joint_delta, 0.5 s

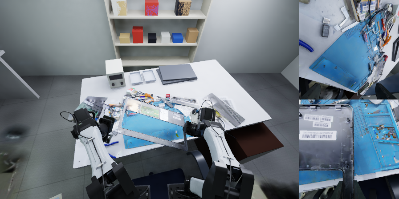R joints -16 77 50 -41 -22 1, 297 -173 97, 43 26 -86, -15 -92 -35, 16. L joints 35 80 65 -58 33 -39, 289 236 162, 51 -31 -81, 76 -27 58, 79. Camera -42 64 806, 63 -4 -78, -4 -100 2

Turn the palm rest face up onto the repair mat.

R560590623416315673484 L435469325768727305501
